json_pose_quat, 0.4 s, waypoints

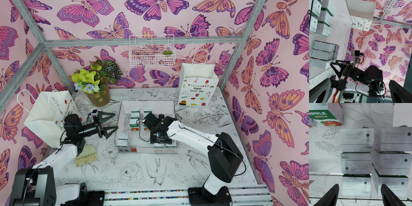R 257 -79 115, 28 1 -96, -4 -100 -3, 63. L 301 150 237, 39 -92 -8, 17 -1 99, 92. Camera -133 -40 919, 62 -1 -78, -3 -100 -1
{"right": {"position": [0.257, -0.079, 0.115], "rotation": [0.011, -0.989, 0.023, -0.143], "gripper": 0.063}, "left": {"position": [0.301, 0.150, 0.237], "rotation": [0.674, 0.706, 0.201, 0.084], "gripper": 0.092}}

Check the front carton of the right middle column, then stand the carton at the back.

{"right": {"position": [0.254, -0.071, 0.118], "rotation": [0.033, -0.989, 0.024, -0.139]}}
